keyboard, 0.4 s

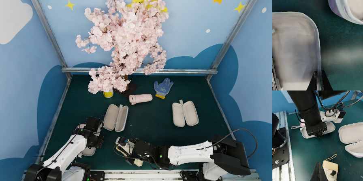R -60 768 242, -83 46 33, 37 0 93, 0. L -204 868 307, 3 97 24, 99 1 -13, 7. Camera 891, 2 78 63, 100 -3 0

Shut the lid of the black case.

L> a3 r19 w1 k2 l15 x4
